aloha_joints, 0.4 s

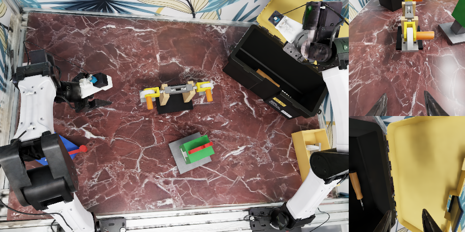R joints 9 123 135 -62 30 -54, 543 -306 267, 60 -41 -68, 53 -44 73, 41. L joints 14 120 92 -66 55 98, 404 265 109, 14 -81 -57, -99 -16 -2, 51. Camera 153 197 857, 23 -18 -96, -4 -98 17
[0.248, 2.098, 1.598, -1.153, 0.961, 1.709, 0.54, 0.157, 2.154, 2.349, -1.081, 0.529, -0.943, 0.44]

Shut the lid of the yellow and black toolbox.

[0.248, 2.098, 1.598, -1.153, 0.961, 1.709, 0.54, 0.214, 2.149, 2.165, -0.391, 0.863, -1.254, 0.44]
